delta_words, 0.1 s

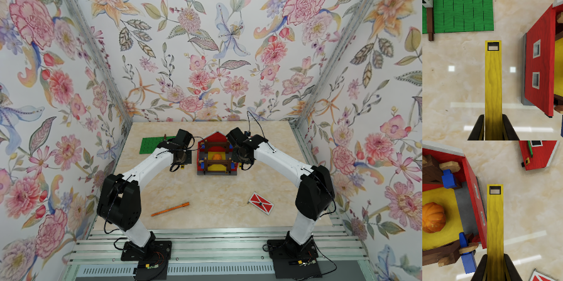R 159 720 500, 10 89 45, 97 1 -24, 15. L -135 737 503, -1 89 46, 100 -1 4, 15. Camera 872, 1 76 65, 100 -1 0

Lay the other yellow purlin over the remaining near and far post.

R left 22 up 13 away 16 tipaway 1 ccw 7 tipright 1 close 15 L right 10 up 15 away 6 tipaway 0 close 15
